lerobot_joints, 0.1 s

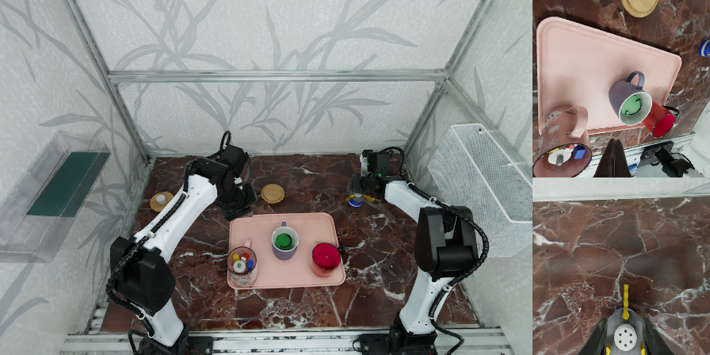R joints 2 110 78 -16 4 3, 507 -295 102, 64 -3 -77, -4 -100 1, 29. L joints -24 98 96 -69 16 -45, 322 100 202, 13 -38 -92, 26 -88 40, 0. Camera -116 57 889, 64 -1 -77, -1 -100 0
{"right_j1.pos": 2.3, "right_j2.pos": 109.8, "right_j3.pos": 77.5, "right_j4.pos": -16.2, "right_j5.pos": 3.5, "right_j6.pos": 2.8, "right_grip.pos": 30, "left_j1.pos": -24.2, "left_j2.pos": 98.5, "left_j3.pos": 95.8, "left_j4.pos": -69.4, "left_j5.pos": 15.7, "left_j6.pos": -45.2, "left_grip.pos": 0}

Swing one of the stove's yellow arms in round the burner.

{"right_j1.pos": 2.1, "right_j2.pos": 113.6, "right_j3.pos": 78.4, "right_j4.pos": -12.6, "right_j5.pos": 3.1, "right_j6.pos": 2.2, "right_grip.pos": 31, "left_j1.pos": -24.1, "left_j2.pos": 98.8, "left_j3.pos": 95.8, "left_j4.pos": -69.3, "left_j5.pos": 15.8, "left_j6.pos": -45.3, "left_grip.pos": 0}
